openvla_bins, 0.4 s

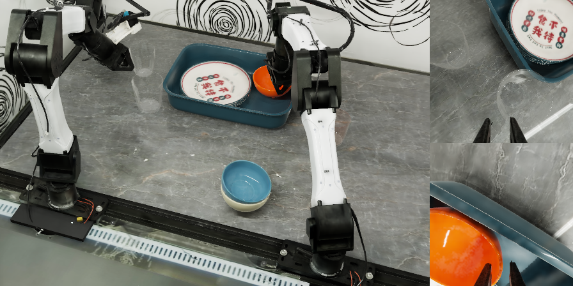R 172 -149 1608, -3 59 81, 21 79 -57, 17. L -228 -202 1569, 49 33 81, 69 42 -59, 20. Camera 1089, 0 -71 -70

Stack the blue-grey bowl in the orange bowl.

123 134 85 135 107 84 50 128 128 128 128 128 128 59
